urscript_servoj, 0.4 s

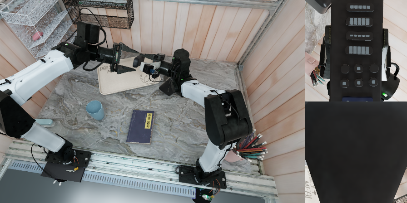R joints 25 102 64 38 -46 -56, 398 15 279, 31 95 1, 54 -18 82, 40. L joints -21 89 82 -26 50 -92, 349 36 317, 23 -91 -35, 54 -18 82, 68. Camera -109 -102 760, 53 7 -85, 14 -99 0
servoj([0.4429, 1.7782, 1.1248, 0.6575, -0.8114, -0.9839]) # right
rq_move(149) # right
servoj([-0.3619, 1.5513, 1.4344, -0.4588, 0.8803, -1.6056]) # left
rq_move(73) # left

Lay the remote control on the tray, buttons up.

rq_move(255) # right
servoj([-0.3748, 1.5729, 1.4334, -0.4251, 0.8616, -1.6170]) # left
rq_move(75) # left
